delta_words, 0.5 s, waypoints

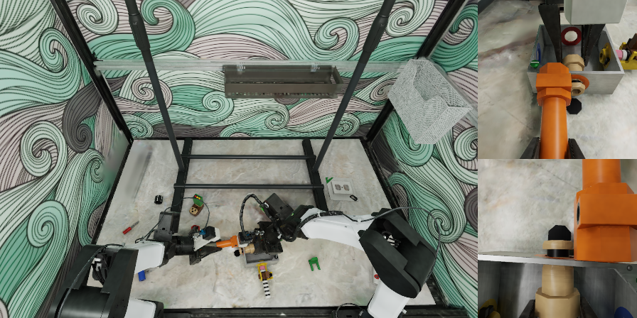R 62 811 273, -52 85 -10, -21 -2 98, 29. L -64 791 273, 86 48 18, 19 2 -98, 22. Camera 844, 1 78 63, 100 -1 0

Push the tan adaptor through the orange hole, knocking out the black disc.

R right 6 down 4 near 1 tipnear 1 cw 1 tipright 2 close 29 L left 4 down 5 near 4 tipnear 1 ccw 1 close 22
